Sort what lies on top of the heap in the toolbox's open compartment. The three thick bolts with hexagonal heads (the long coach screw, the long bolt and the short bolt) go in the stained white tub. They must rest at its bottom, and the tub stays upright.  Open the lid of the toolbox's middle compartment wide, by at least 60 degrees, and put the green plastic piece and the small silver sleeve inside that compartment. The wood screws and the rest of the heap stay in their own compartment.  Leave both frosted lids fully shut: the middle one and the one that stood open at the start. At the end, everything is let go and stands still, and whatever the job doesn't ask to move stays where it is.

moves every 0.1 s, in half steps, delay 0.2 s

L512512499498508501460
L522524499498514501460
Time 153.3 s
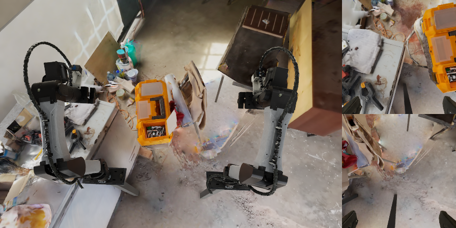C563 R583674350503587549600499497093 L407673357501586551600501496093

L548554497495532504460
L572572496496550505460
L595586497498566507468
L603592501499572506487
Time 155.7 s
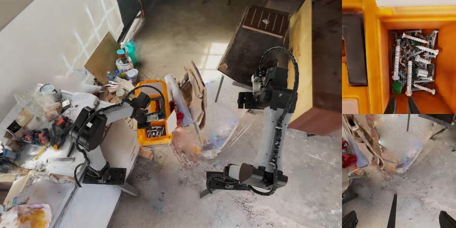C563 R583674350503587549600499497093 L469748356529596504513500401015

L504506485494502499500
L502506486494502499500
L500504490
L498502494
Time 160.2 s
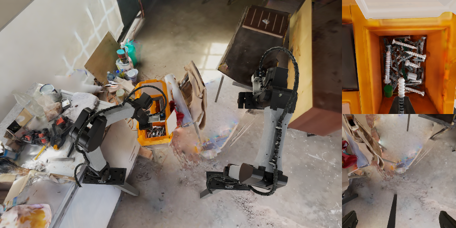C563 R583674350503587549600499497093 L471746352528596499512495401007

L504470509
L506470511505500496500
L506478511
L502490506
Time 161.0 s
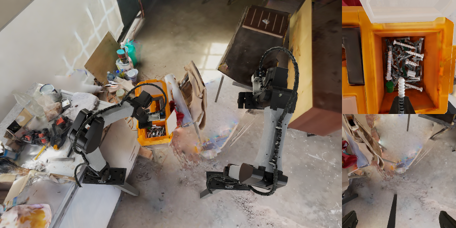C563 R583674350503587549600499497093 L472742353529596501512497401007

L490480497
L480460497
L458436501500498497500
L439422505500492497500
L403422510500470497500
L380426510498450497500
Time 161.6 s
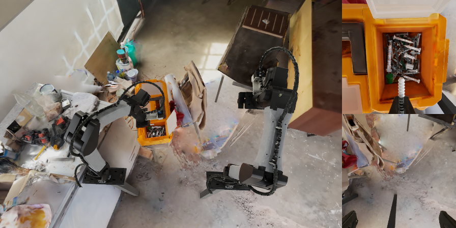C563 R583674350503587549600499497093 L466734354530595503514499401007

L356434508496436498500
L345444503493428498500
L344458494490426497500
L348466486490426497500
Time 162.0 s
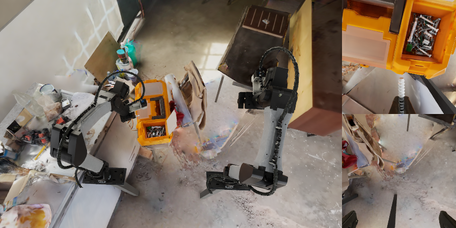C563 R583674350503587549600499497093 L444720358529594516543502410007

L355472476492426496500
L359476468495424496500
L365482459495424496500
L369492451495424496500
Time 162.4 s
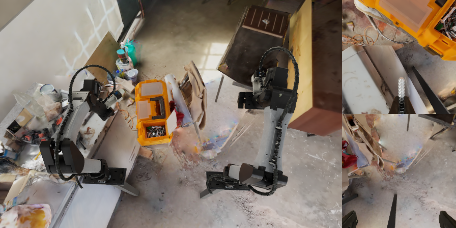C563 R583674350503587549600499497093 L419714356522594526576501435007

L374502442495424496500
L378508436495424496500
L385508429495424496500
L389508425498424497500
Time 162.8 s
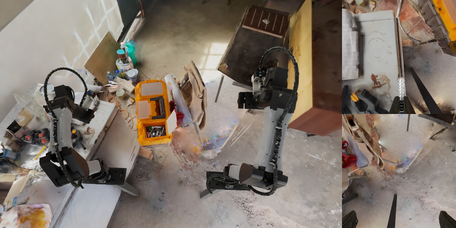C563 R583674350503587549600499497093 L396710349510593534596500473007

L397510419498424497500
L402512416498424497500
L407512412498424497500
L409512408498422497500
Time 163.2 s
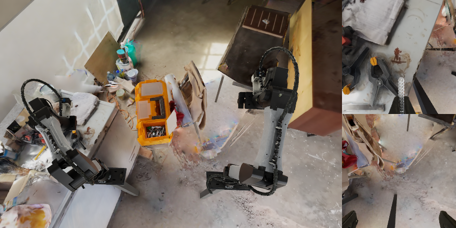C563 R583674350503587549600499497093 L378709336495593536599500514007

L414514402500422497500
L418514399502422499500
L423514393500422500500
L423510390501422502500
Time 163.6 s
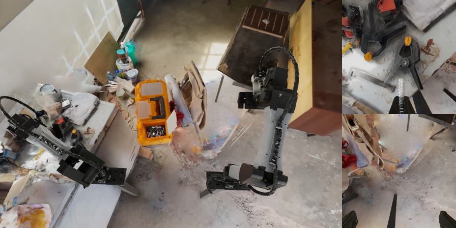C563 R583674350503587549600499497093 L364710320481593531584499554007

L430510383501422502500
L434512377501422502500
L442512371501422502500
L446512368501422502500
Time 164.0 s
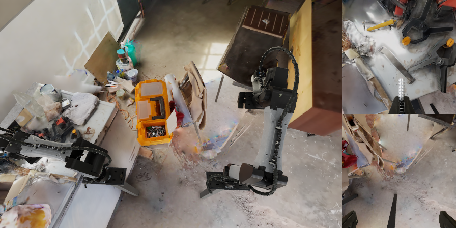C563 R583674350503587549600499497093 L354709301469592522554499584007

L456508361500422503500
L462504356500422503500
L473496346499422506500
L479490341498422507500
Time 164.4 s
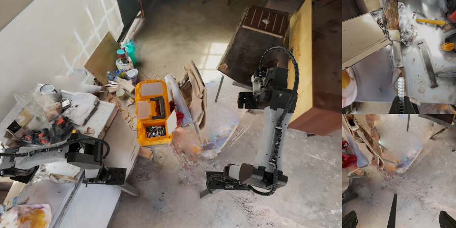C563 R583674350503587549600499497093 L350711280463593508516498599007

L486490344496424508500
L491492350496426505500
L486506374496438505500
L482518392496448505500
